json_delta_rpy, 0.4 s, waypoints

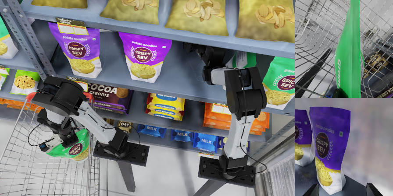R 497 29 197, 80 60 -3, 60 -80 0, 61. L 23 459 -111, -13 9 -99, 70 71 -3, 16. Camera -294 43 1095, 45 9 -89, 20 -98 0

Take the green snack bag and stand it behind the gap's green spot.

{"right": {"position": {"x": -108.4, "y": -14.5, "z": -2.4}, "rotation": {"roll": 0.4, "pitch": 0.1, "yaw": 19.2}, "grip": 0.65}, "left": {"position": {"x": 4.6, "y": 22.3, "z": 146.1}, "rotation": {"roll": 5.8, "pitch": -1.4, "yaw": -5.5}, "grip": 0.11}}
